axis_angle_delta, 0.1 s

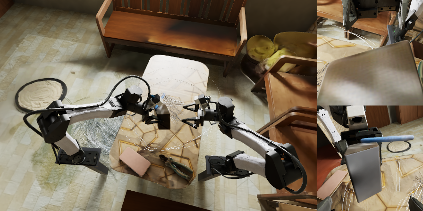R 202 -139 474, 8 98 -16, 93 -13 -33, 91. L 197 -22 450, -7 -91 -41, -97 -3 24, 67. Camera -180 -16 1241, 48 1 -88, 6 -100 2

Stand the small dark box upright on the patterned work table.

right position: -0.9 0.2 1.6; rotation: -0.80 -0.60 -0.01 6.0; gripper: 9.2
left position: 0.6 -0.1 -3.2; rotation: 0.72 -0.61 -0.33 10.4; gripper: 2.6
